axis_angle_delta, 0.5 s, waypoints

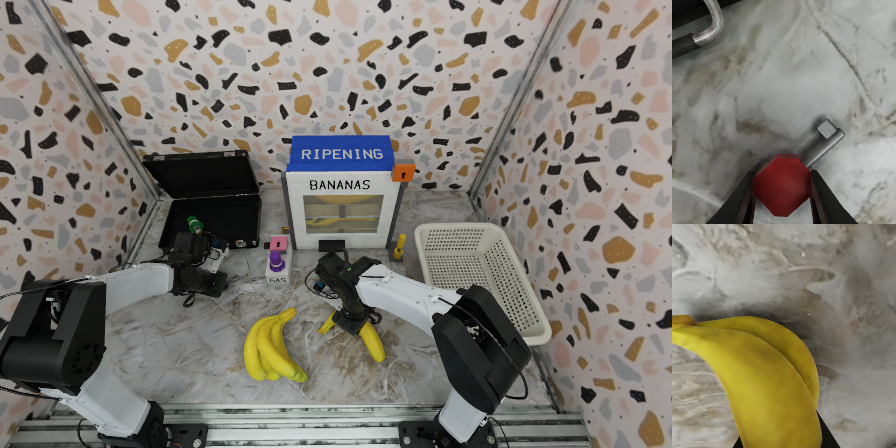R 244 -120 49, 9 -7 -99, 79 -61 11, 32. L 367 259 14, 39 -11 -91, -27 -96 0, 39. Camera -60 -57 795, 64 -2 -77, -1 -100 1

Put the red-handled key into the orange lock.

right position: 0.0 0.1 -0.2; rotation: 0.00 0.86 -0.51 0.3; gripper: 6.1
left position: -0.2 0.1 0.1; rotation: 0.55 -0.49 0.67 0.7; gripper: 5.8
